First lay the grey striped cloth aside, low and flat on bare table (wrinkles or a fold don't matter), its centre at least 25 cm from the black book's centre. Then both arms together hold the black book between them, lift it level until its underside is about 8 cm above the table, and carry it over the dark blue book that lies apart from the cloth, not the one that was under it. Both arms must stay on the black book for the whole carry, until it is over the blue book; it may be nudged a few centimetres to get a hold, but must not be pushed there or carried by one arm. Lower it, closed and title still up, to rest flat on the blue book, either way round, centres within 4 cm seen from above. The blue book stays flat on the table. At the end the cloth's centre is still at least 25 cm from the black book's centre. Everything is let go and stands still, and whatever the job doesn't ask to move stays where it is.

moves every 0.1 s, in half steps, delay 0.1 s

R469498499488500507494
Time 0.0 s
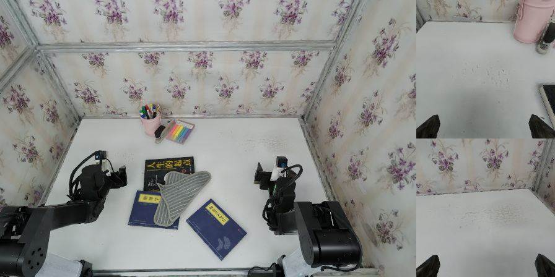C549 R561690382508519598600503491093 L406698383493545589600501508093

R441498496473502516494
R447492497478502515500
R449490500472508520493
R448512493460512521493
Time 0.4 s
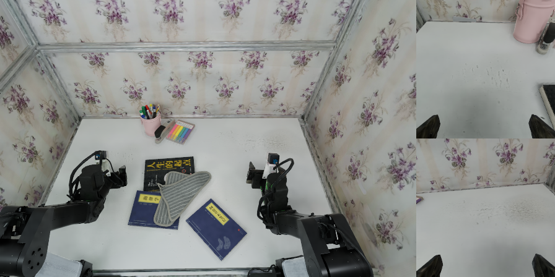C549 R552687381504527596599508494085 L406698383493545589600501508093

R452514492463512518500
R447508491464512520494
R448514487459514523494
R455512489467512518500
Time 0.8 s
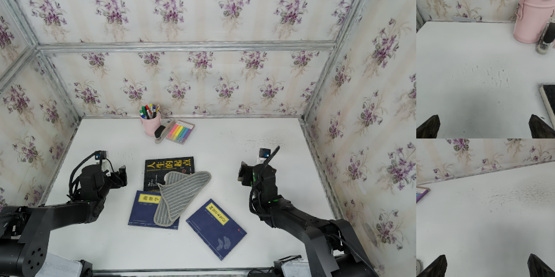C549 R541689380501545589598516491076 L406698383493545589600501508093

R447514489464512520493
R444528486460514521493
R451526490465512516500
R447524489465512518493
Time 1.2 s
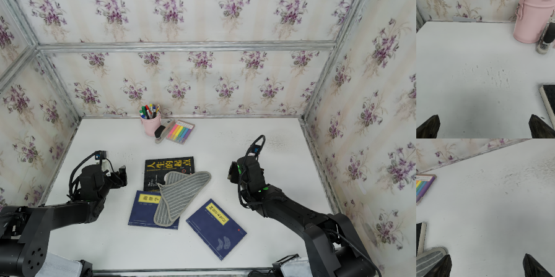C549 R529691380496559580596524487070 L406698383493545589600501508093

R443530488462512519493
R447524491468510519500
R437530488468508521493
R435534486466508522493
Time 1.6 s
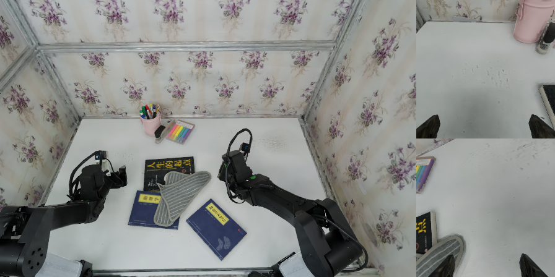C549 R521695378494571570593529479060 L406698383493545589600501508093

R435532490468506521500
R438528491470506519494
R449522489475506517494
R455518491478506515500
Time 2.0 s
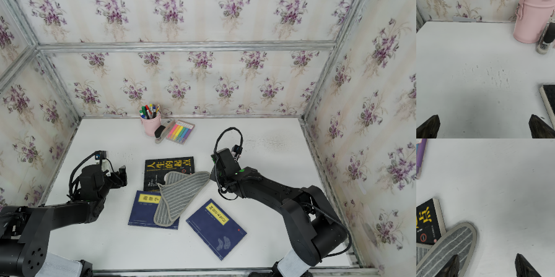C549 R512701377489580559590533472051 L406698383493545589600501508093

R458514494480504514500
R466510496485504511500
R472506497487502509500
R474504496490502508500
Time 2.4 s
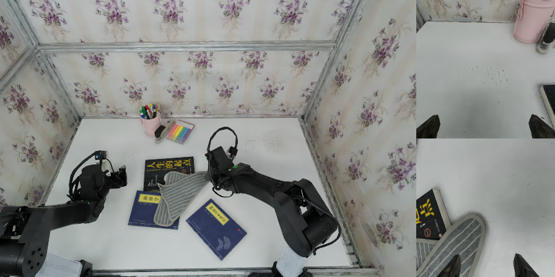C549 R507704376485584552588535468051 L406698383493545589600501508093

R476504498490502506500
R474504498490502506500
R473504500490500506500
R478502499492500506500
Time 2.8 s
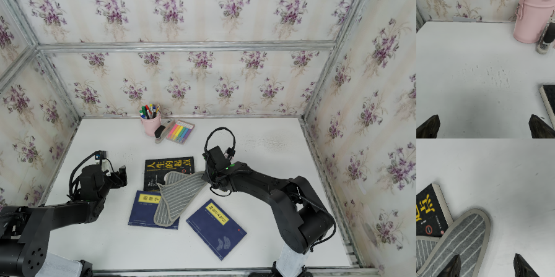C549 R505705376483586549587536466051 L406698383493545589600501508093

R484500500495500505500
R488498499
R489496501
R491496502
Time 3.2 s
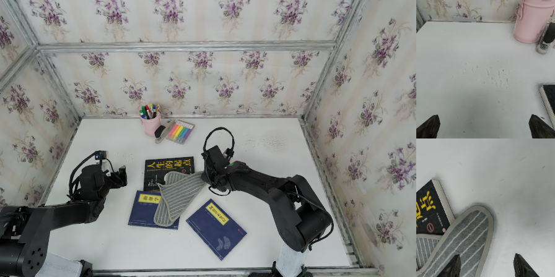C549 R504706376481586547586537465051 L406698383493545589600501508093

R491496502
R491496502
R493496502
R493496502
R493496502
R494496500
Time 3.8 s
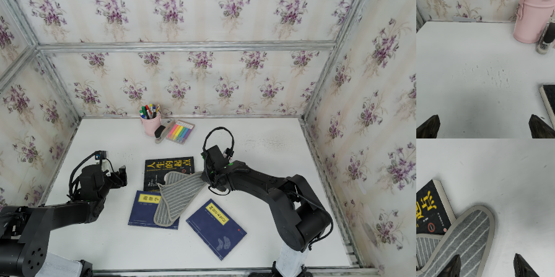C549 R503705376481586547586538465051 L406698383493545589600501508093

R494496500
R496496501
R495496503
R495496503
R495496503
R495496503
R495496503
R495496503
R496498501
hold
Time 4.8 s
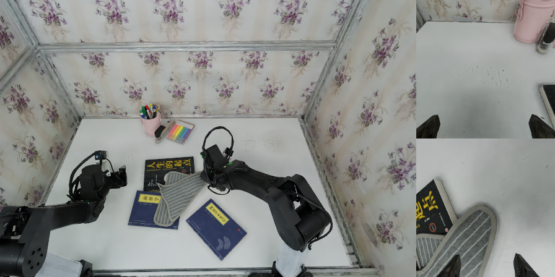C549 R503705376481586547586538465051 L406698383493545589600501508093

hold
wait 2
R497516520
R493532537
R491546543500498498500
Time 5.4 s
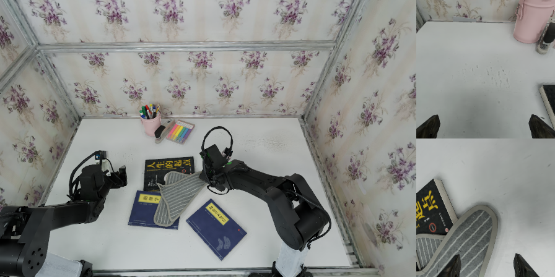C549 R502707377482587545586536464051 L406698383493545589600501508093

R492548541
R497532530506498501500
R498520526507498504500
R501512515505496503500
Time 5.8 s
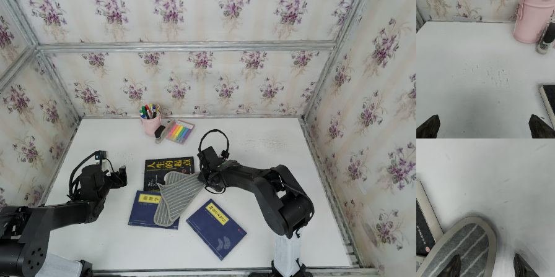C549 R501715380483588544586535464051 L406698383493545589600501508093

R508518502500496500500
R515526491495498497500
R518532484491498494500
R519534482491498494500
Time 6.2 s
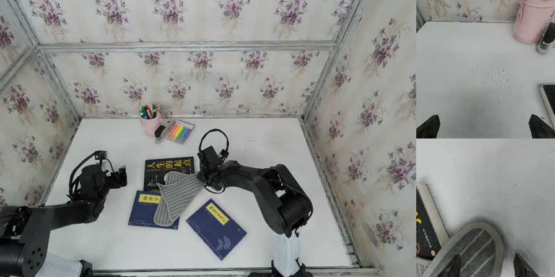C549 R500715381481587545586537465051 L406698383493545589600501508093

R520538478489498493500
R523542475488498491500
R526546471486498490500
R527550467484498490500
R528556464482498489500
R530556462480498489500
R530556462480498489460
R530556462480498489460
R527550466484498490468
R525544467484498490486
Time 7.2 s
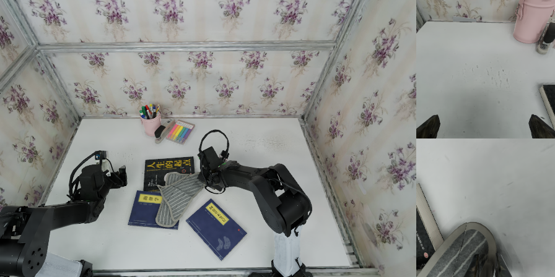C549 R501717381482588544586536464014 L406698383493545589600501508093

R523542467484498490487
R525542467484498490487
R523542467486498490487
R522542468486498490490
R525542467484498490490
R525542467484498490490
R523542467484498490490
R523542467486498490490
R522542468486498490490
R525542467484498490490
R525542467484498490490
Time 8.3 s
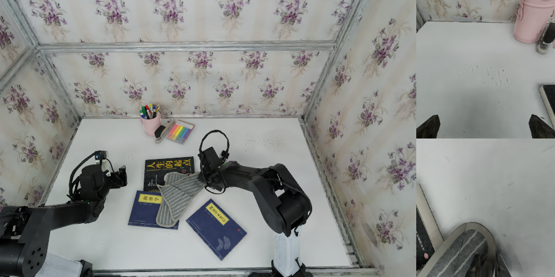C549 R501717381482588544586536464014 L406698383493545589600501508093

R525542467484498490490
R529510483491502494490
R535480499500506498490
R549444512504516499490
R560408523510522502490
R574382533512530503490
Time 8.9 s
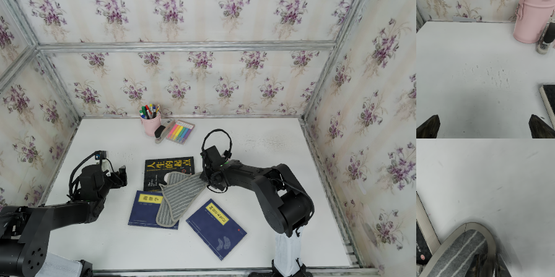C549 R506715381484589542585534459014 L406698383493545589600501508093

R582358545516536504490
R587376548516538504490
R593406540514536503490
R594436529510534502490
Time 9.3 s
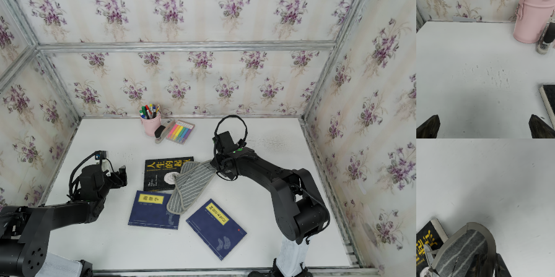C549 R517700388489587548576538447014 L406698383493545589600501508093

R592454529508530502490
R590456535512528503490
R589454541516526502490
R588460545518522502490
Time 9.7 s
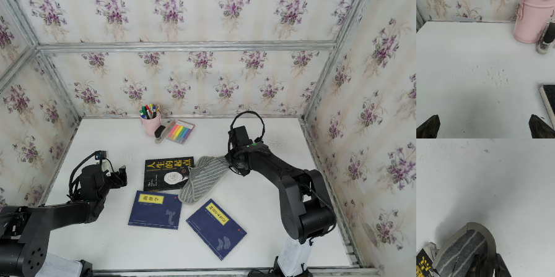C549 R532700390497588546567536436014 L406698383493545589600501508093

R585466546520518503490
R583470547519516505490
R579482546517510504490
R578496544516508502490
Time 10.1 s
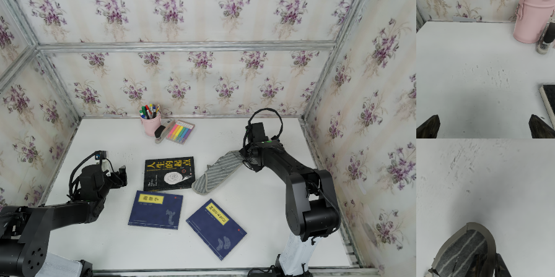C549 R547699395501587550558540429013 L406698383493545589600501508093

R574508543514504501490
R574518543514504501490
R574522541514502501490
R572522541514502501490
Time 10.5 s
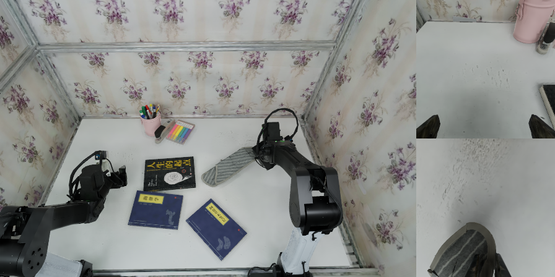C549 R559703400502586551553542427013 L406698383493545589600501508093

R572522541515500499490
R572524543515498499490
R570520542515498499490
R569518544515498498490
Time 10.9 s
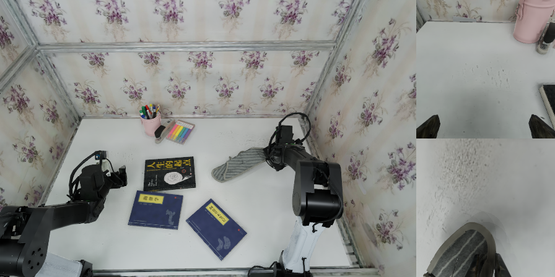C549 R571711403502586551550544425013 L406698383493545589600501508093

R563508545517496498490
R552496548519496497490
R546488547519496497490
R539490541517496496490
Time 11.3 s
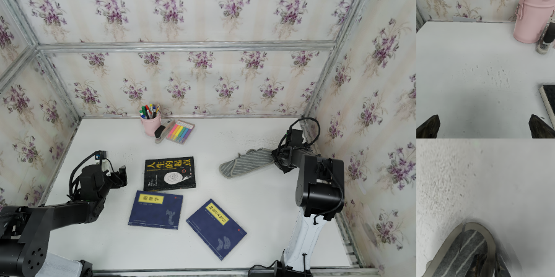C549 R579716406502585553549546426013 L406698383493545589600501508093

R535496533513498497490
R531498526511498497490
R526502521507498496490
R523506516505498495490
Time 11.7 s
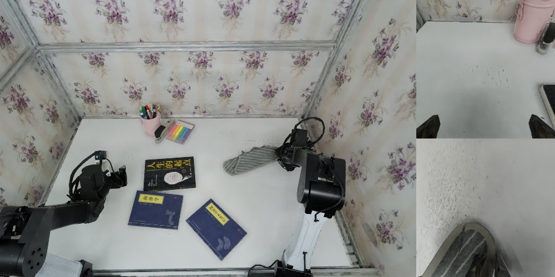C549 R583716409501582557549549428013 L406698383493545589600501508093

R524510512
R523516508
R523520506
R522522503500500498490
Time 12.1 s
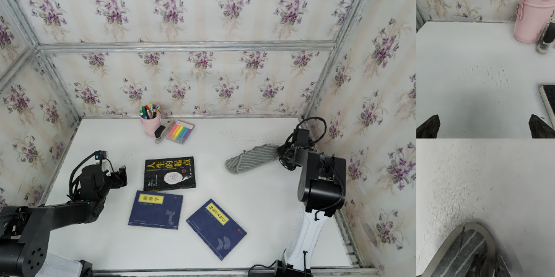C549 R584716412501580559550551430013 L406698383493545589600501508093

R519522499
R514522495
R512522493
R511522490495500497490
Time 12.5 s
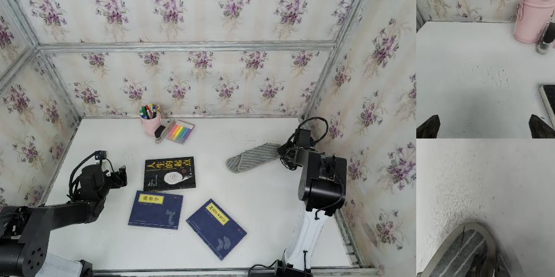C549 R585716413501579561550553431013 L406698383493545589600501508093

R511522490495500497490
R511522490495500497490
R511522490494500499490
R511522490494500499490
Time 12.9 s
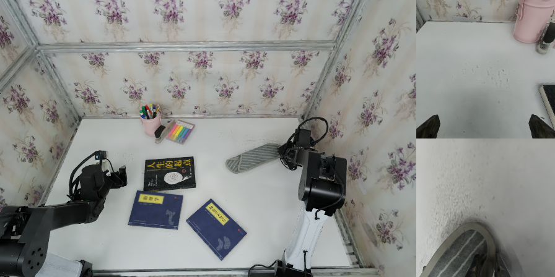C549 R585716413501579561550553431013 L406698383493545589600501508093

R511522490495500497490
R511524490493500496490
R511522490493502496490
R511522490495502497490
R511522490493500496490
R511522490495500497490
R511522490495502497490
R511522490493502496490
R511522490493502496490
R511522490493502496490
R511522490495502497490
R511522490495502497490
R509522490493502496490
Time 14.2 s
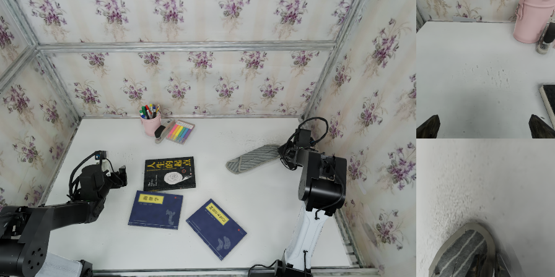C549 R586716413501579561550553431013 L406698383493545589600501508093

R509522488492500498490
R509522488492502498490
R509522488492502498490
R509522488492502498490
R509522488492502498490
R509522488492502498490
R507522487492502498490
R506522485492500498490
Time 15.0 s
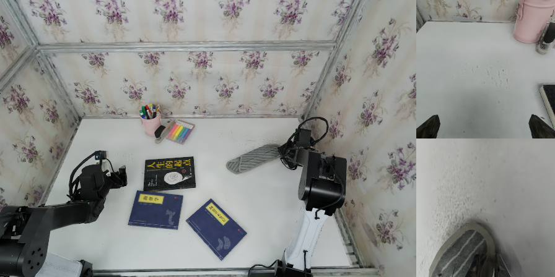C549 R586716413501579561550553431013 L406698383493545589600501508093

R506522485492500498490
R506522485492502498490
R506522485492502498490
R506522485492502498490
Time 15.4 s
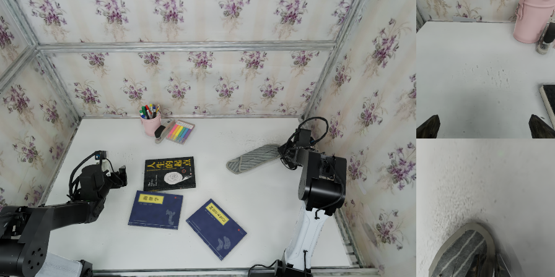C549 R586716413501579561550553432013 L406698383493545589600501508093

R506522485492502498490
R506522485492502498490
R506522485492502498490
R506522485492502498490
R506522485492502498490
R508506483492502498530 L510502500492502492495
R511490482492502498530 L519504499483506485495
R504462476492496500526 L527504500478508480493
R497446464487490501500 L531498499477508476500
R494436466489488501500 L526498496481506479500
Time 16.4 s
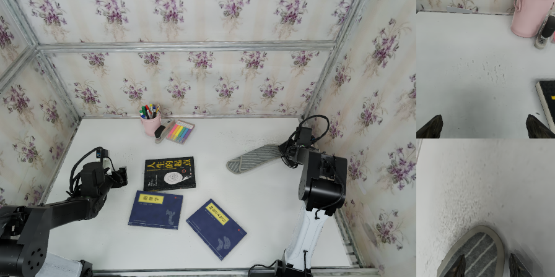C549 R587714413500580560551551431044 L409700384498552585600496506085

R472418472495480503500 L525500492479506478500
R450396486503472503500 L525502492478506480500
R441380496511470505500 L524498494480506481500
R425380502517466504500 L524496496481506479492
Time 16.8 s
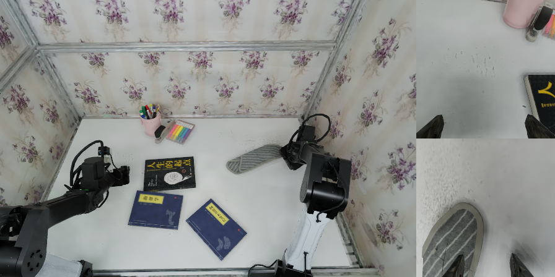C549 R584712406494587550555544429044 L412701383505561579599488503085

R406394504519462505500 L524500494481506479492
R399410500517460506500 L522502493479506478495
R394424496515460508500 L520504493478504480495
R396432495515462508500 L518508492476504480495
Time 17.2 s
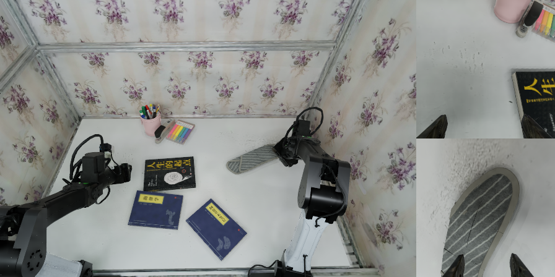C549 R571706404483587547565546439044 L416700383513566574598479501076

R394432494517462508500 L520512493476504480500
R418432498519470507500 L515514491479504485500
R419434496519472507505 L515512491479504485500
R415438493518472509505 L515510491480504483500
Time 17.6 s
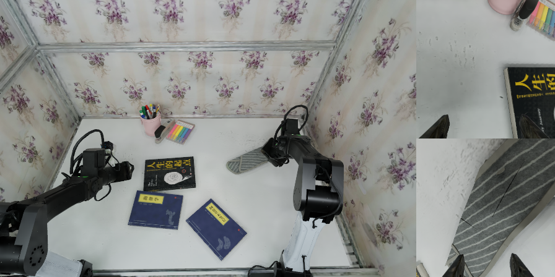C549 R558705402475586544572547448046 L419701383519571568596473501074

R400440489517466508500 L518506494478504482500
R415440493517472508500 L514506493481502485500
R415438493516472510500 L516506494481502485492
R416438491516472510500 L516508492480504483492
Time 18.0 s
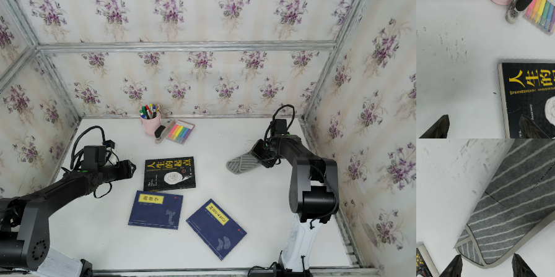C549 R547705400467586539577548457048 L421701383525574562594467501070

R402436490518468511500 L518508492478504480495
R417436496518472511500 L514506493482504483500
R415434495517472513500 L516506492482504483495
R414434497517470513500 L519506490480504483500
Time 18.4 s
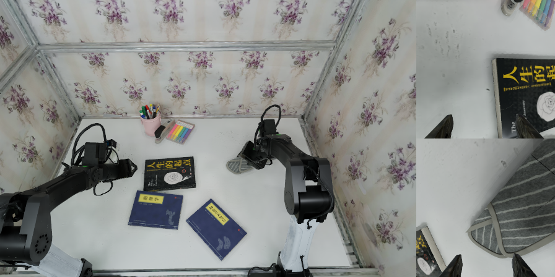C549 R535705396461586533580549466048 L423702383532576556592461501064

R400434496517468513500 L520506493478504482500
R413434501519472513500 L515504491481502485500
R411444501517472515500 L515504491479502485500
R412454499513472514500 L515506489478504482500
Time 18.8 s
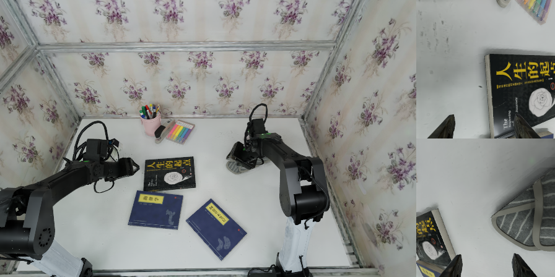C549 R523703394455585528583552477048 L426702382537578550590456502062

R400458498513468514500 L518506492476504480500
R414460497513472514500 L515506489480504483500
R415468493511474515500 L516504485480504483492
R413472493511476515500 L518504486478504482492
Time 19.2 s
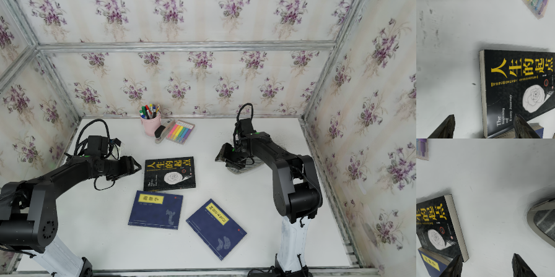C549 R512703391450584522584553487048 L428703382544579543587450504058

R406476495511474515500 L519502490478504482495
R414472497511476513500 L517504490479502485500
R421466503513478516500 L516504487479502485495
R433462506515482516500 L514504487481502485500
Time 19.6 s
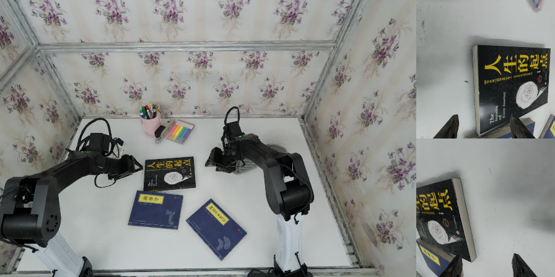C549 R502707388447584514584554494048 L430703382549579537584446506052

R436464507515484516500 L511502488483502485500
R439466505513484516500 L509502488484502488500
R444464509515486514500 L509500490486502488500
R450460512515486514500 L508500492486500490500
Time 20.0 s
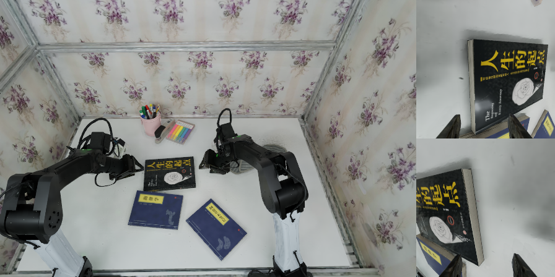C549 R496709387446583511584555498048 L432703382553579533582443507050

R454456511515488514500 L506500491488500491500
R453456513515488516500 L506502491488500491500
R456460510515488516500 L506502491488500491500
R455460507513488516500 L506502493488500491500
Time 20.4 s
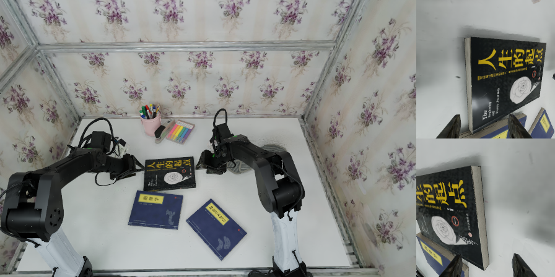C549 R493709387445583510583555500048 L433704382554578530580441508050

R460460511513490514500 L504500493489500493500
R464456512515492514500 L502500492489500493500
R468454513515492514500 L502500492491500494500
R472454514515494514500 L501500494491500494500
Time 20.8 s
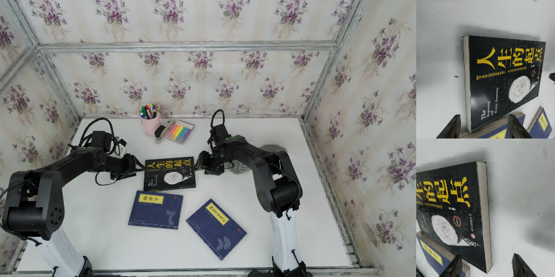C549 R492710386444583509583556502048 L433703382555578529580440508050

R472454514513494514500 L501500494491500494500
R472454514513494514500 L500500494491498494500
R472454512513494514500 L500500494493498494500
R472456512513494514500 L500500494493498496500
